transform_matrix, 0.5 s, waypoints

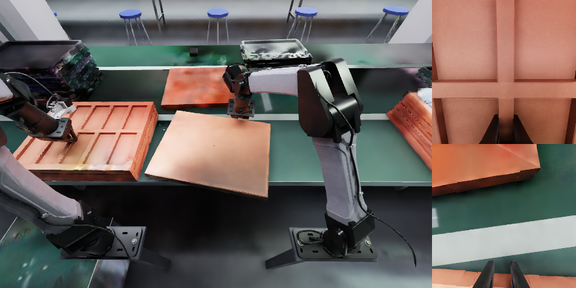R 474 -97 28, 41 -6 -91, -14 -99 1, 20. L 306 511 82, 26 0 -97, -1 -100 0, 15. Camera -86 -5 551, 62 2 -79, 1 -100 -1
right matrix: 0.902 -0.139 0.409 0.474 -0.123 -0.990 -0.064 -0.097 0.414 0.007 -0.910 0.028; gripper: 0.020
left matrix: 0.966 -0.008 0.260 0.306 -0.008 -1.000 -0.001 0.511 0.260 -0.001 -0.966 0.082; gripper: 0.015

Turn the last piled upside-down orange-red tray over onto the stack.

right matrix: 0.894 -0.057 0.444 0.369 0.128 -0.918 -0.376 -0.103 0.429 0.393 -0.813 0.090; gripper: 0.068
left matrix: 0.975 -0.027 0.220 0.295 -0.014 -0.998 -0.059 0.497 0.221 0.055 -0.974 0.108; gripper: 0.040
